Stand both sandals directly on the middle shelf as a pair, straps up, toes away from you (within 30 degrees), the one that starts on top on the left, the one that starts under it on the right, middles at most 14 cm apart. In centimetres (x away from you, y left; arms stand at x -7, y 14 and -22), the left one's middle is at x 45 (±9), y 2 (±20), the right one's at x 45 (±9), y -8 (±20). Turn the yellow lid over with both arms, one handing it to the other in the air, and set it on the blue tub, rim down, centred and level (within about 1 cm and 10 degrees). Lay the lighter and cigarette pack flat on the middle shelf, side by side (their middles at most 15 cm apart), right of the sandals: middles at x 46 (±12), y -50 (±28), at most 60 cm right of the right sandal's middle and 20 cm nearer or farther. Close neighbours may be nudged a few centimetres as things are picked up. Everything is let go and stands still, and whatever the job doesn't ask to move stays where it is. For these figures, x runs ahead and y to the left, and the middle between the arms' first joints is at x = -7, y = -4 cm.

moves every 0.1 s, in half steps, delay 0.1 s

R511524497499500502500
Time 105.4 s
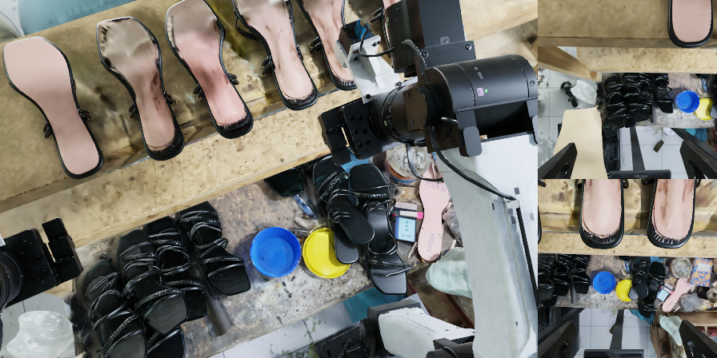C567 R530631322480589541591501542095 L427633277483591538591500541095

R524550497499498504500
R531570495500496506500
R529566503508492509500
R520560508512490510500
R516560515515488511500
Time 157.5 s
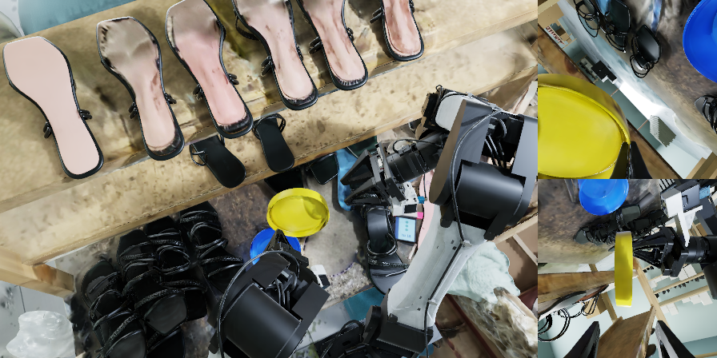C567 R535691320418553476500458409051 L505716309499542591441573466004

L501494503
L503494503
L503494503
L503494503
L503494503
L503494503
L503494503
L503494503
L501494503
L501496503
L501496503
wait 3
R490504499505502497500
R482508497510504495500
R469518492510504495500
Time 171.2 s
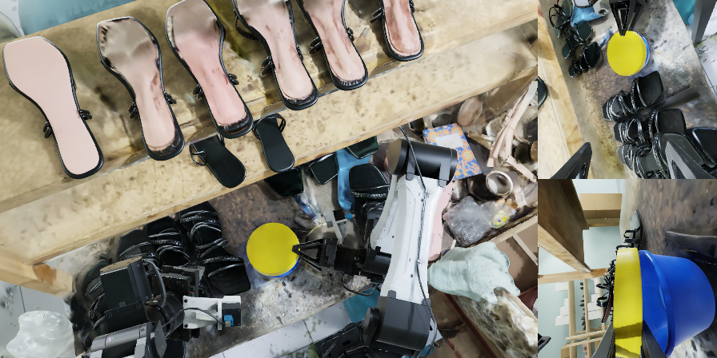C567 R514746305405518525516598493022 L470698278532583546499549413068

R506508495501504496500
R504508501
R503508503
R503508505
R503508505
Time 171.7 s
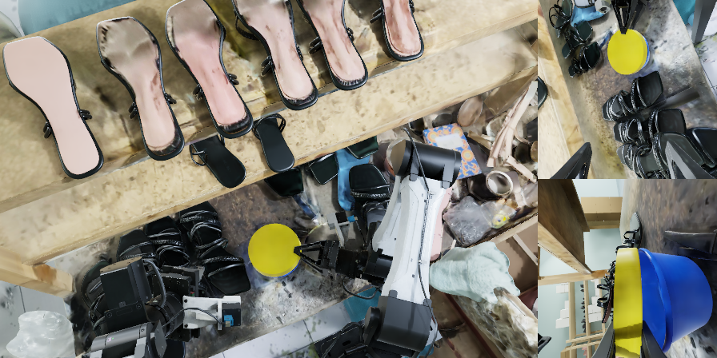C567 R515746304405518526516598492022 L470698278532583546499549413068

R503508505
R503508505
R503508505
R503508505
R501506503
R501504503
hold
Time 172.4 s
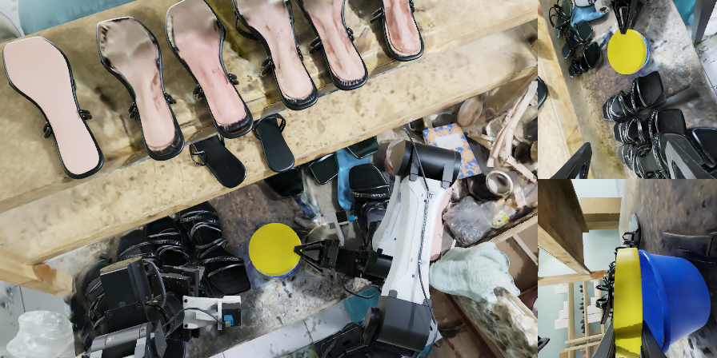C567 R515746305405518526517598492022 L470698278532583546499549413068

hold
hold
R500502500501500498514
R500502500503500499511
R501502498503500499507
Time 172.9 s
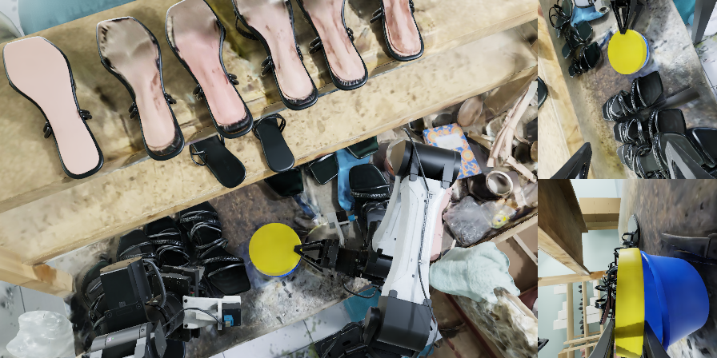C567 R515746305405519527518598493033 L470698278532583546499549413068

hold
hold
hold
hold
hold
hold
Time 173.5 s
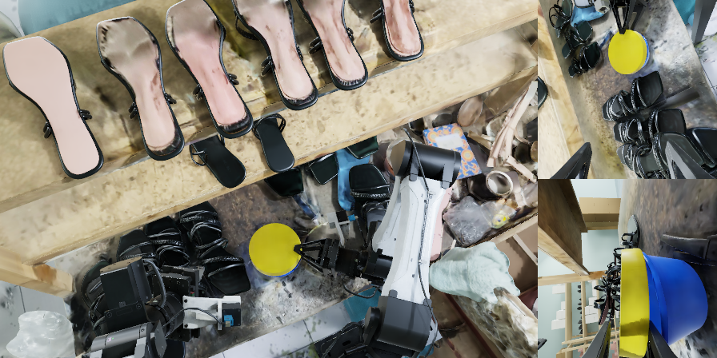C567 R515747305405519527518598494033 L470698278532583546499549413068

hold
R506496502499502497500
R513492506501506496500
R521490507500512494500
R526488504502516492500
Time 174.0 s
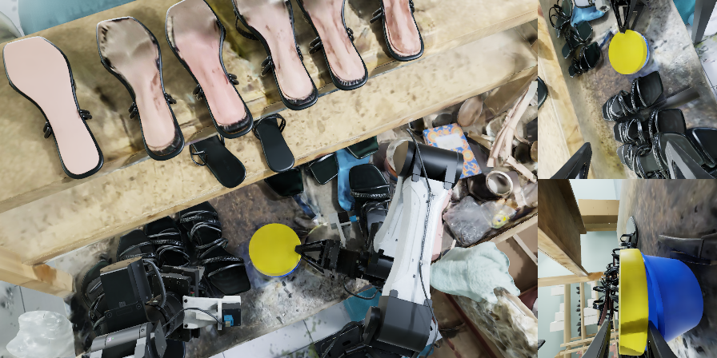C567 R517747305407520529519598492033 L470698278532583546499549413068

R532482506503516490500
R537480509504514489500
R548472519508510480513
R557466524509506471513
R564470524508500461517
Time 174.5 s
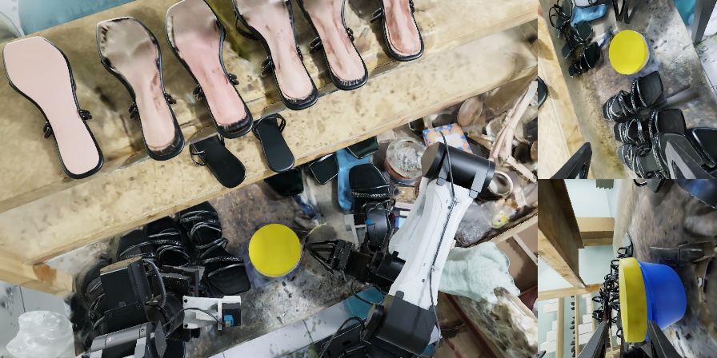C567 R526743308413528541527596492044 L470698278532583546499549413068

R565478520503496455510
R563490513500494454513
R564496511496494453508
R565498512493496454512
R567498514494498452508
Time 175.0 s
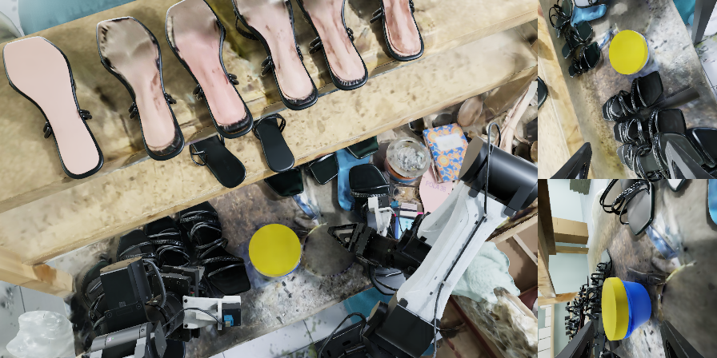C567 R538740314423547543552586497063 L470698278532583546499549413068

R574496517495500450513
R580496520495502448509
R585494524497502449513
R586494527498502447509
R588492527498504447512
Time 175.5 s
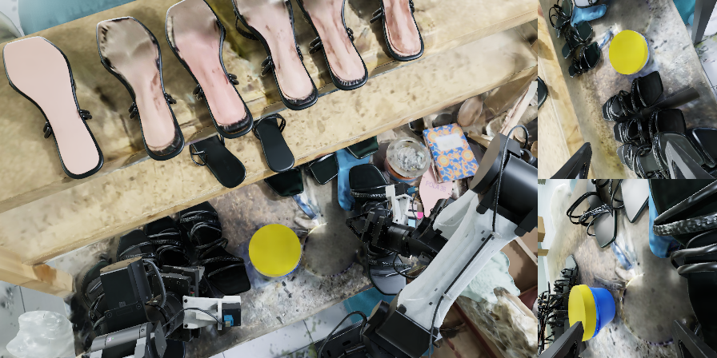C567 R554739318444571543577563496085 L470698278532583546499549413068

R589490530500504448508
R594486535502504446506
R600484542505504445500
R603482547505506443500
R604480551507506444500
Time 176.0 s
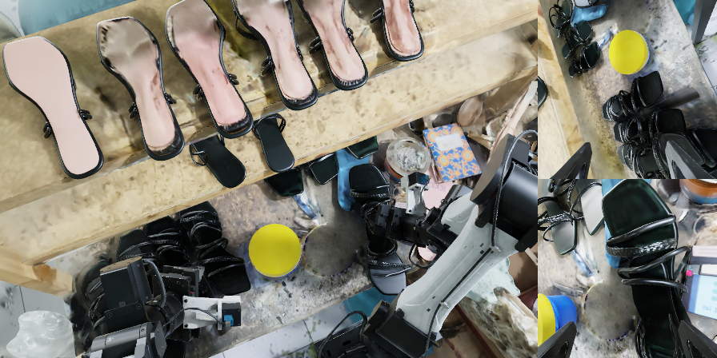C567 R567739322465584542591540495093 L470698278532583546499549413068

R583480544507506456500
R576486545511504459500
R570488545511504464500
R567490546513504466500
R561494546511504470500
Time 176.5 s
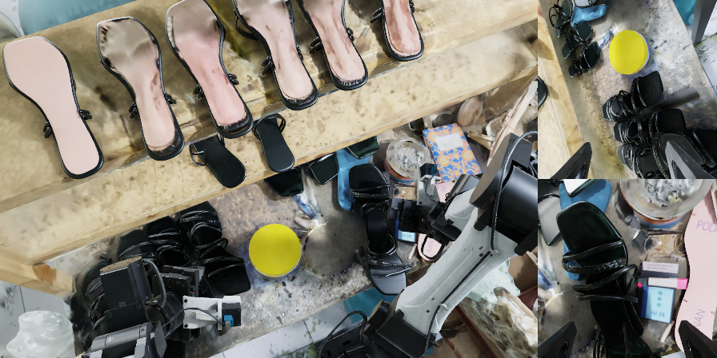C567 R580739327488589544598516494093 L470698278532583546499549413068

R544496534509502478500
R533500527508502481500
R528502525507502485500
R527504527507502485500
R527504527509502486500
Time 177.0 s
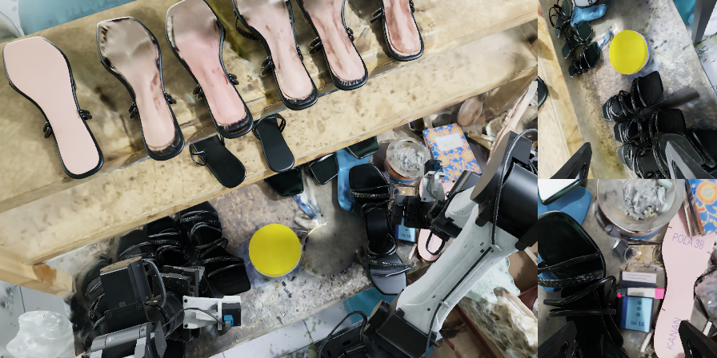C567 R585741329495589545599508494093 L470698278532583546499549413068

R529502528509504486500
R527502527510504488500
R527498529510502488500
R523494528509502490500
R519490527509502490500
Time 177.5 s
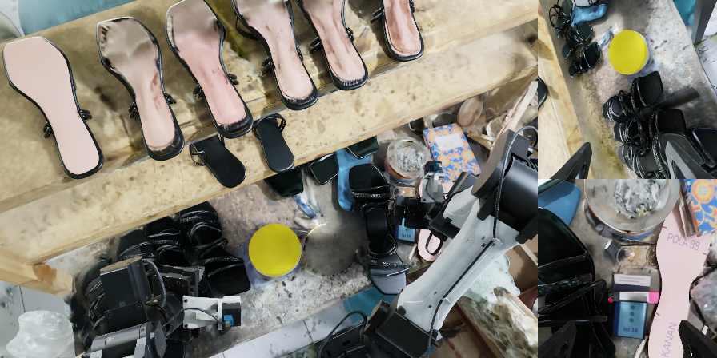C567 R587744330499589545600505494093 L470698278532583546499549413068

R516488524509502492500
R514488521506502494500
R513490519506502494500
R511490518506502494500
R511490518506502495500
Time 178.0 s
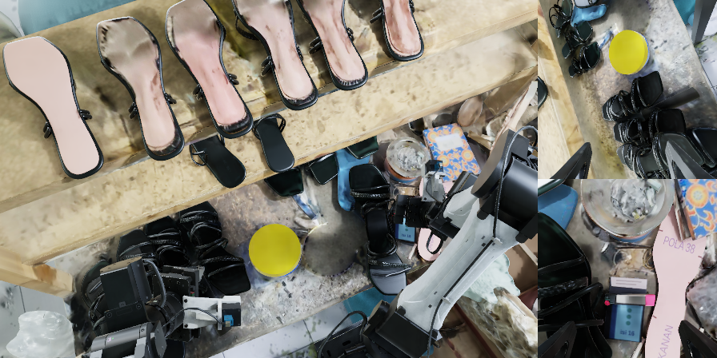C567 R587744331500589546600504493093 L470698278532583546499549413068

R511490518506502495500
R511490518506502495500
R511490518506502495500
R511490518506502495500
R511490518506502495500
R510490516506502495500
R507492513505502497500
R503494509
R501494509
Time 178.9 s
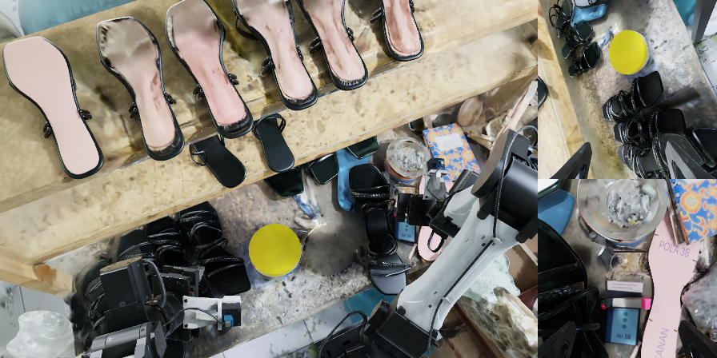C567 R589743332502588547600502493093 L470698278532583546499549413068

R501494509
R502494507
R502494507
R502494507
R502496507
R502494507
R502496507
R500496506
R500496506
R500496506
R500496506
R501496504
R501496504
R501496504
R501496504
R501496504
R501496504
R501516511505498497500
R499534516506496495500
R495562515505496497500
R489580509
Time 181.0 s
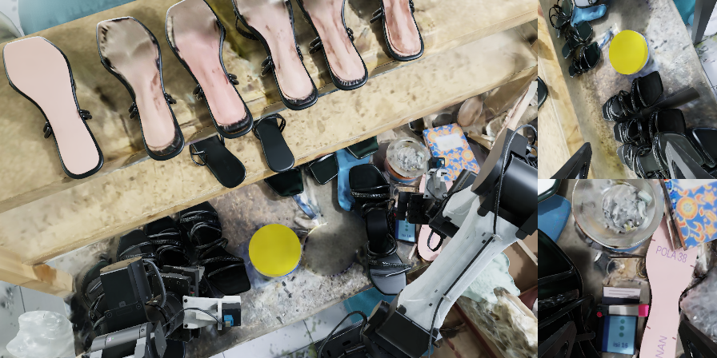C567 R589747334503587549600501493093 L470698278532583546499549413068

R494578506
R498570506
R501552509
R493548502
R481542492
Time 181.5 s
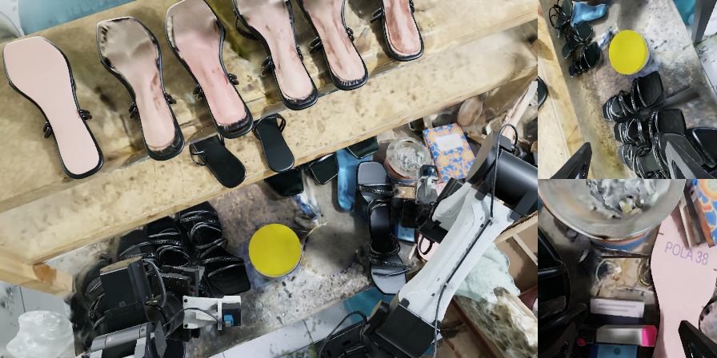C567 R591760336505586551600498493093 L470698278532583546499549413068

R479530487496496505500
R484516491497496503495
R482514490496496505495
R482514490496496505494
R484512491496496505494
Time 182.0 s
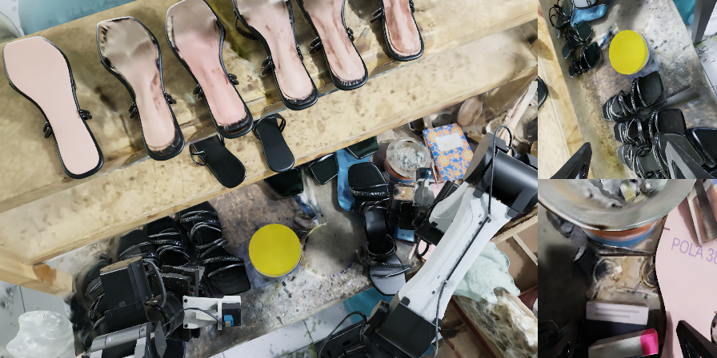C567 R590762336505586551600498493088 L470698278532583546499549413068

R483512488496496505494
R483512488496496505494
R483514488496496505494
R483512488496496505494
R483512488496496505494
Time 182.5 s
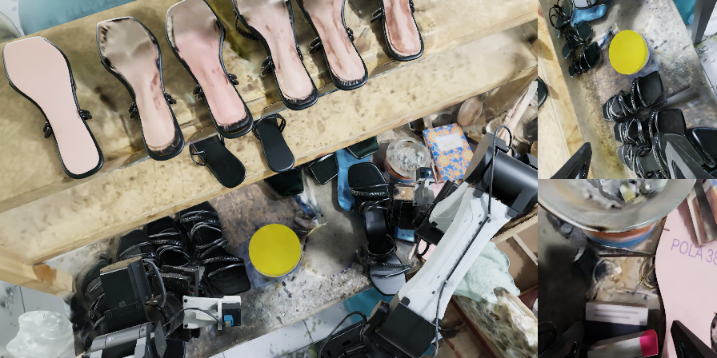C567 R590762336505586551600498493077 L470698278532583546499549413068

R483512488496496505494
R483512488496496505494
R483512488496496505494
R485512489497498503494
R487510488497498503494
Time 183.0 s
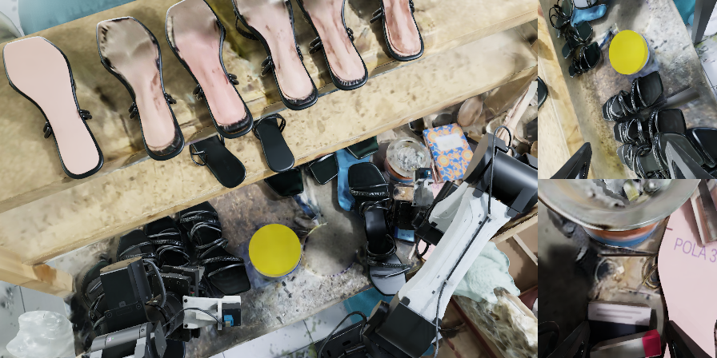C567 R589762336504586551600500494067 L470698278532583546499549413068

R491508489497498503494
R493508489496500501494
R495508490496500501494
R497508489496500501494
R497508489496500501494
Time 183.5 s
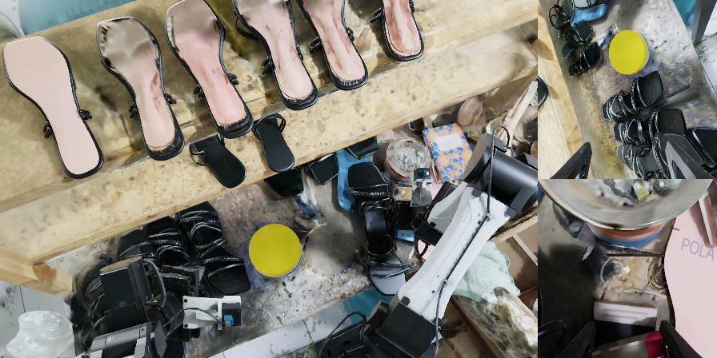C567 R588762336502585552600501495057 L470698278532583546499549413068

R500508487496502501494
R500508487494502498494
R500508487494502498494
R502508488494502498494
R502508486494502498494
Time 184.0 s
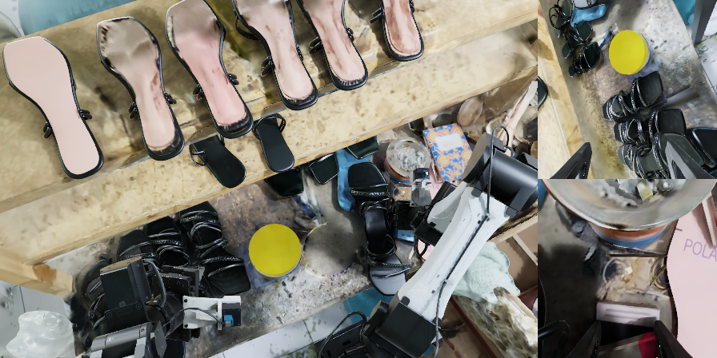C567 R588762336501585552600501495047 L470698278532583546499549413068

R502508486494502498494
R502508486494502498494
R504508487494502498494
R504508487494502498494
R502508486494502498494
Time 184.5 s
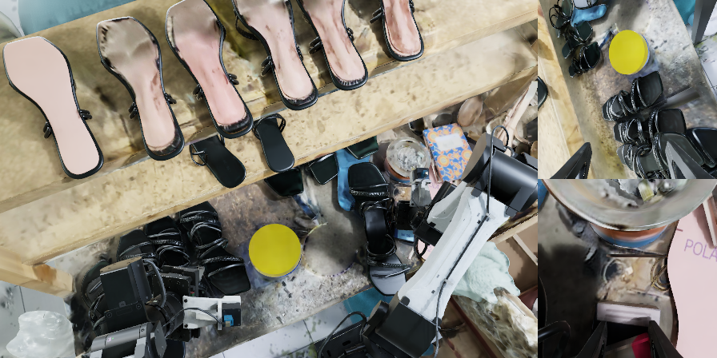C567 R588762336501585552600501495036 L470698278532583546499549413068

R502508486494502498494
R502508486494502498494
R502506488494502498494
R502506488494502498494
R502506488494502498494
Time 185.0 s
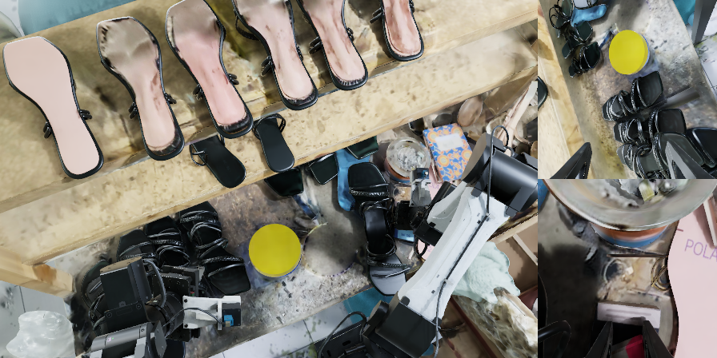C567 R588762336501585552600501496026 L470698278532583546499549413068

R504506489496502499494
R504506489496502499494
R502506488496502499494
R501506490496502501494
R502506488496502501494
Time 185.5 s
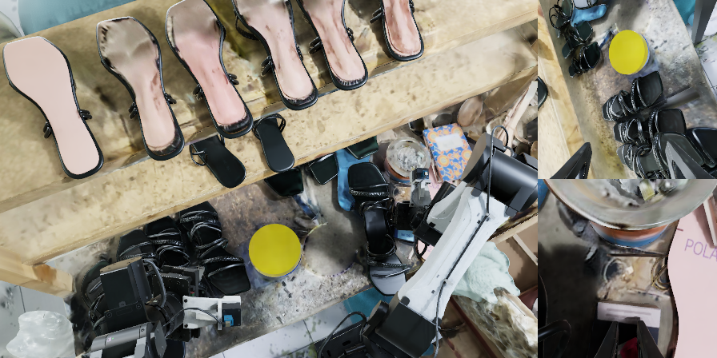C567 R588762336501585552600501496017 L470698278532583546499549413068

R503506490496502501494
R501506490496502501495
R501506490496502501495
R501496490496502501495
R500484487493502502495
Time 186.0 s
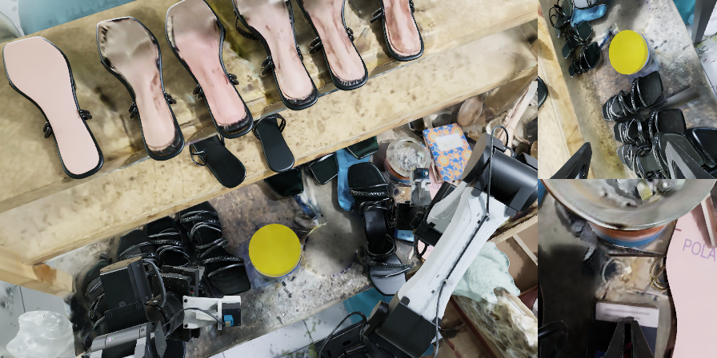C567 R588762336503585552600500495004 L470698278532583546499549413068

R497472484492502504500
R499456489492502504500
R503432499
R509414511
R515410519508500496500
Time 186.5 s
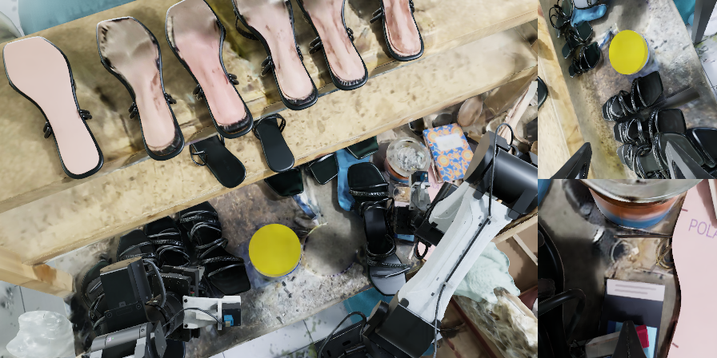C567 R586757331500589546600503494000 L470698278532583546499549413068

R514418517507500498500
R509448511
R506468508
R506480508
R507480511
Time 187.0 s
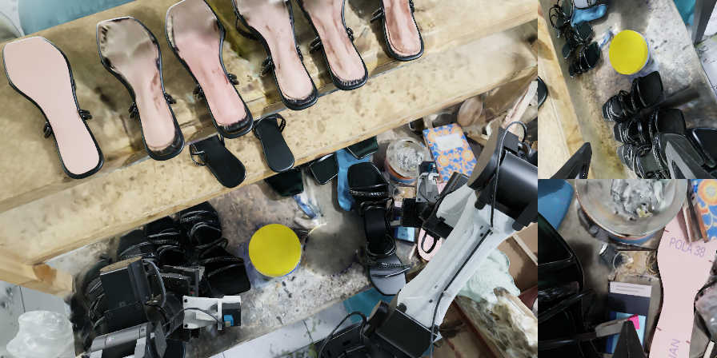C567 R586749332500589546600503494000 L470698278532583546499549413068

R509478513507500498500
R510476516507500498500
R510476516508500496500
R511476518508500496500
R513476519509500497500
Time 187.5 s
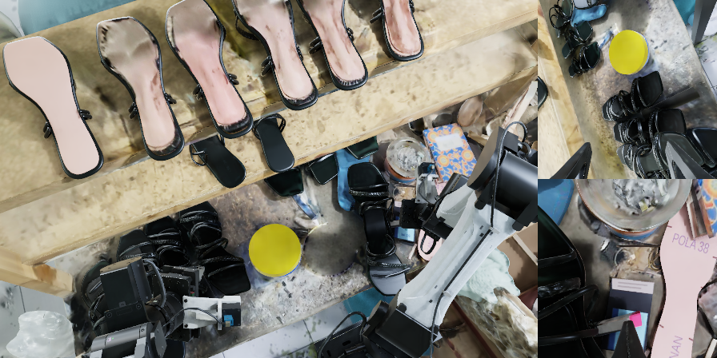C567 R586750331500589545600503494000 L470698278532583546499549413068

R513476519509500497500
R513474519509500497500
R512474521509500497500
R512476521509500497500
R513478519506508500506
R514480517503518503506
R514482517498530508508
R512484516496538511507
R511484518494544513508
R510486516494550513506
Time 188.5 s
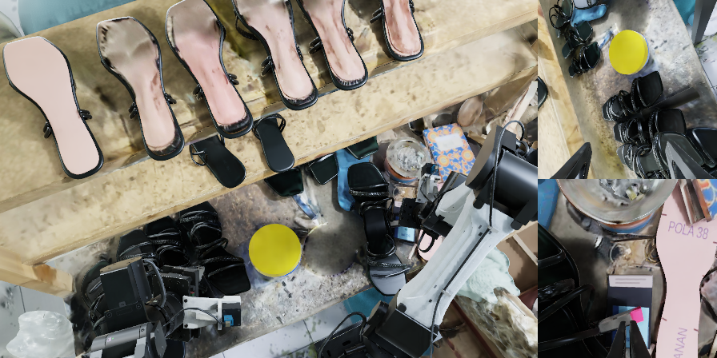C567 R586751330502592540598507479008 L470698278532583546499549413068

R510484514492552512508
R510484514493554510505
R513484512493554508507
R513482512494556506505
R514480510494556506507
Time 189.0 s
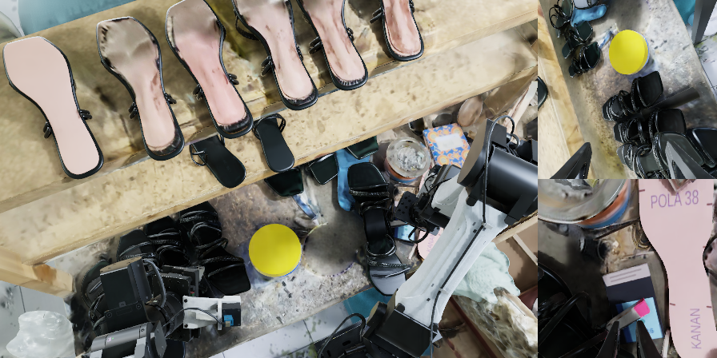C567 R585752329506595529587510451019 L470698278532583546499549413068

R514480510494556505505
R515478511495556503507
R515476513496558501505
R513476512496558499507
R514474510497558497505
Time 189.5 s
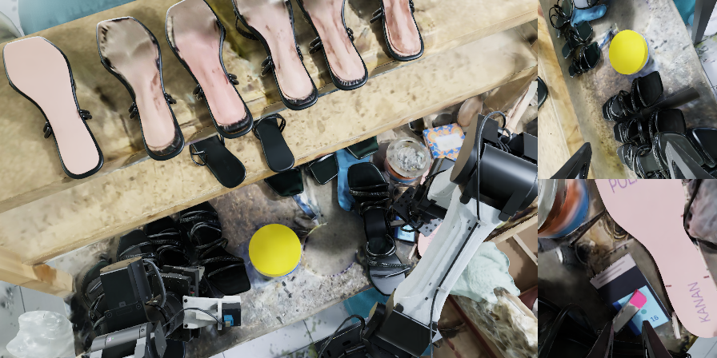C567 R585753328510598519567507426029 L470698278532583546499549413068

R514472509495558496508
R516472509495558494506
R516470509499558491507
R514468509499558489505
R515468507499552489505
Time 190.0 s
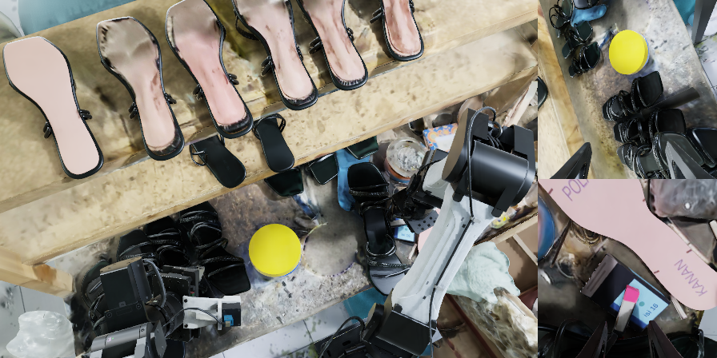C567 R585752326516598507540500409040 L470698278532583546499549413068

R517468512501548490500
R519468514503534490500
R516470515505522491500
R514472517504512493500
R513472519506508494500
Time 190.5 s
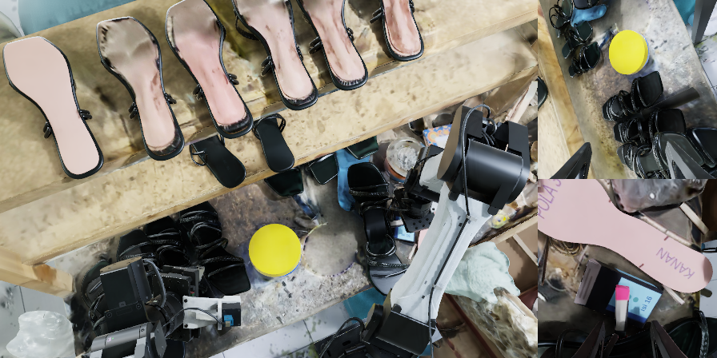C567 R586752325520598501523497403043 L470698278532583546499549413068

R514472521506506494500
R514472523507504492500
R514472523507504492500
R514472523506504494500
R514472523508504494500
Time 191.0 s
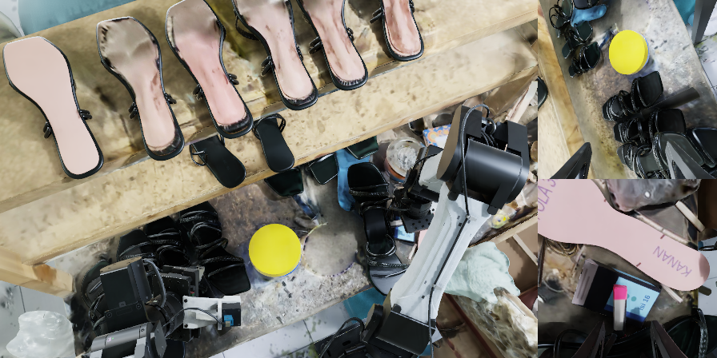C567 R585752325520598501522496403043 L470698278532583546499549413068

R514472523508502494500
R515472526508502494500
R514472523508502494500
R514472523508502494500
R516472524508502494500
R514472523508502494500
R514472523508502494500
R514472523506502494500
R514472523506502494500
R514472523508502494500
R515472526508502494500
R515472526508502494500
R516486522508504494500
R518500522506504494500
R517500520506504494500
R516510515506504495500
R514516509504504495500
R514518509504504495500
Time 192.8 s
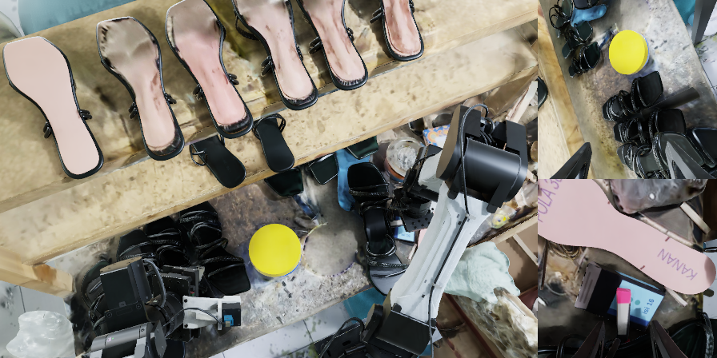C567 R586754326520598501522497402043 L470698278532583546499549413068

R514516510504504495500
R516508515506504495500
R516506515506504494500
R516506515506504495500
R513510512504504495500
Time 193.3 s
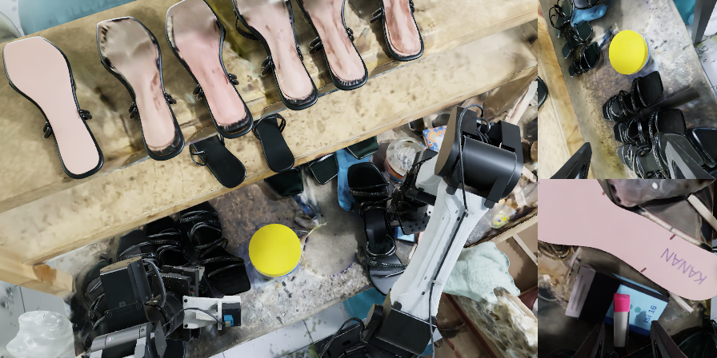C567 R586758325521598502522497402043 L470698278532583546499549413068

R513506512504504495500
R513500512504504495500
R515494511504504495500
R515494511504504495500
R515494511504504495500
R514494510504504495500
R514494510504504495500
R514494510504504495500
R514494509504504495500
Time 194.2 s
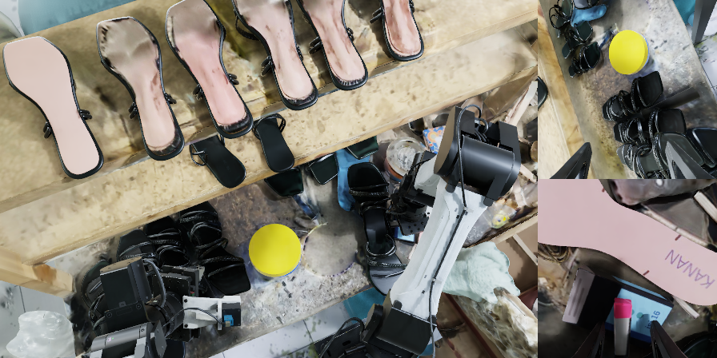C567 R586759326521598502522497402043 L470698278532583546499549413068

R514494509504504495500
R514494509503504497500
R512494508501504496500
R512494508501504496500
R510494507
R511494504
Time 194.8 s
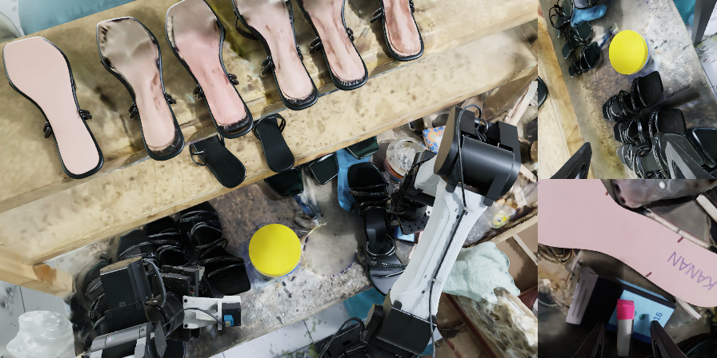C567 R586759327521598503522498402043 L470698278532583546499549413068

R511494504
R511494504
R510494503
R510494503
R511494504
R511494504
R511494504
R510494503
R510494503
R510500503
R509506505
R510512503
R510518503
R511512505
R512506510503502497500
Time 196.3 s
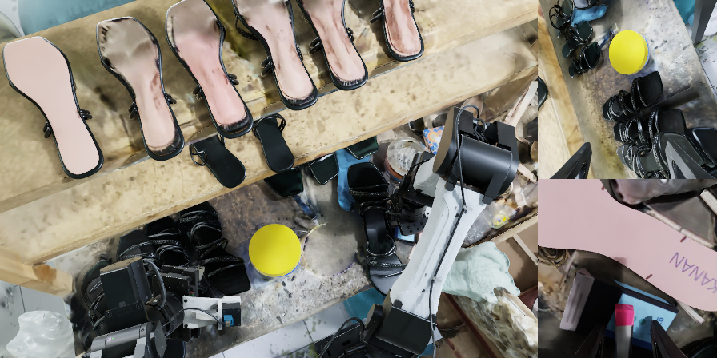C567 R586762326521598501522496402043 L470698278532583546499549413068

R514500510506502495495
R512498510506502495495
R510498507503502497494
R510498503501502496494
R508498502501502496494
